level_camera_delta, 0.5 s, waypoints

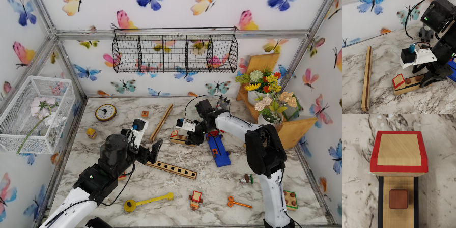R 85 830 554, -50 86 13, 23 -2 97, 55. L -79 595 402, 47 32 82, 86 1 -50, 94. Camera 867, 0 76 65, 100 0 0

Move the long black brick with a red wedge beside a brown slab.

R499518500498500497499 L500500500
